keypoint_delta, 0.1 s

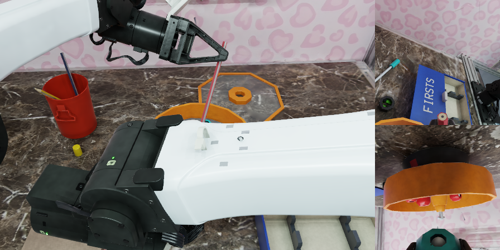R -14 392 274, 17 67 73, -94 -10 31, 34. L 50 282 453, 96 25 -15, 0 -52 -85, 6. Camera 543, 0 70 71, 100 0 0

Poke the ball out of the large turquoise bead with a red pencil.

R506494502488490514508490506 L500500499500503503500497493
